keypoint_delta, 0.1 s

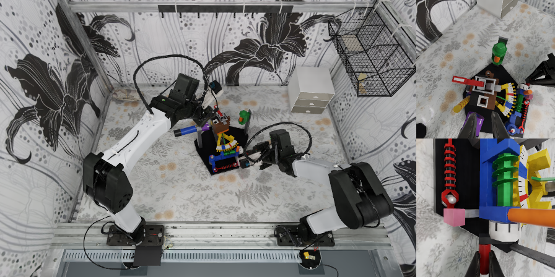R 167 842 435, -56 69 47, -19 -65 73, 11. L 7 653 502, 57 70 42, 59 1 -81, 16. Camera 903, -1 86 52, 100 1 0

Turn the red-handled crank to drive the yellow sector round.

R497503511499494505503509489 L500500500503500496497500504
